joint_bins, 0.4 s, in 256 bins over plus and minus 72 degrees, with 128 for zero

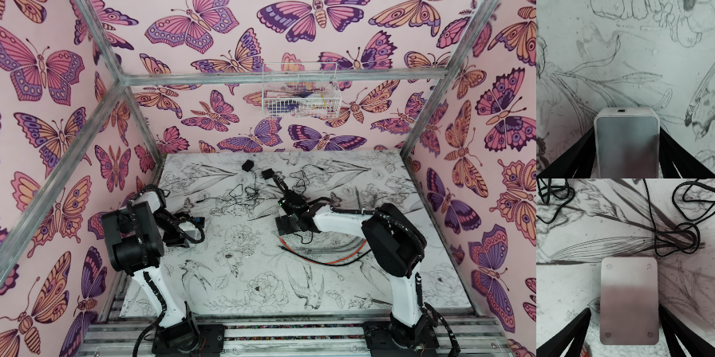R joints 42 117 74 -19 13 23, 372 -18 21, 47 14 -87, 28 -96 0, 87. L joints 20 114 74 -57 18 111, 321 365 20, 0 -34 -94, -100 -1 1, 67. Camera -116 68 886, 63 0 -77, -2 -100 -1

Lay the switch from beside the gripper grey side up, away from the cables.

128 128 127 129 128 128 222 128 128 130 124 128 128 255
